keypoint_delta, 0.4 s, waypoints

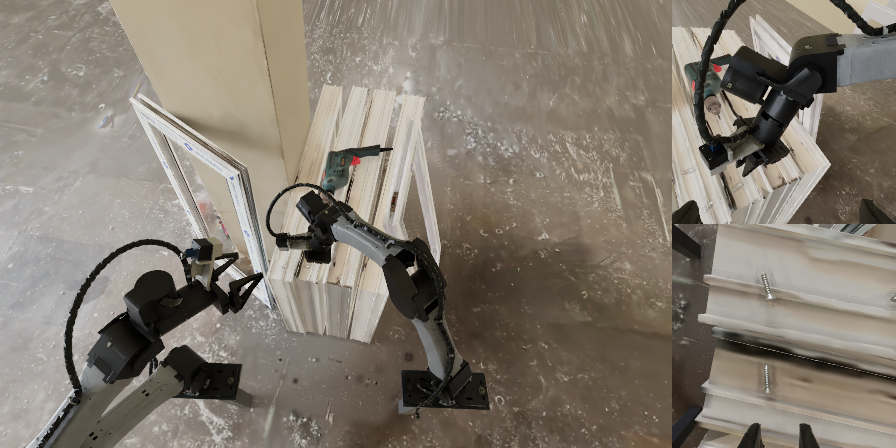R -67 935 449, -33 94 2, -1 -3 100, 20. L -182 683 303, 70 26 67, 71 -26 -65, 81. Camera 1593, 0 86 51, 100 -1 0

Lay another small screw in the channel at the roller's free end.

R492514498502498484499501493 L500500500503499497497502503
